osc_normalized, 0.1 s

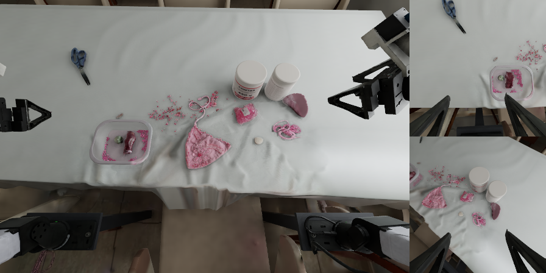R 305 -321 260, 49 38 -78, 60 -80 -1, 88. L 277 407 213, 49 -3 -87, -5 -100 1, 91. Camera 80 -21 554, 37 1 -93, 0 -100 -1

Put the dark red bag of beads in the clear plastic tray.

[0.000, 0.000, 0.000, 0.000, 0.000, 0.000, -0.93, 0.002, -0.002, 0.001, 0.000, 0.000, 0.000, -1.00]
